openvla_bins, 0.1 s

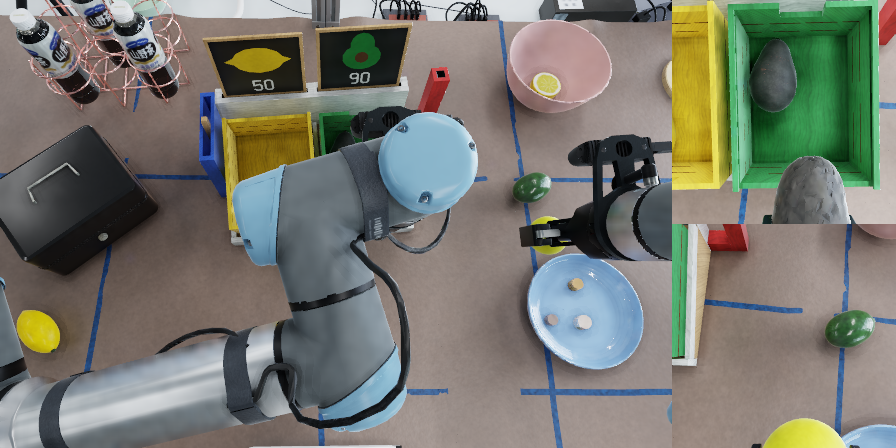R 310 16 630, -4 9 100, 100 -8 5, 62. L 60 -16 641, -3 10 99, 100 -5 4, 50. Camera 786, 2 -33 -95

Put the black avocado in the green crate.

128 128 128 128 128 128 67 129 121 131 126 132 148 26
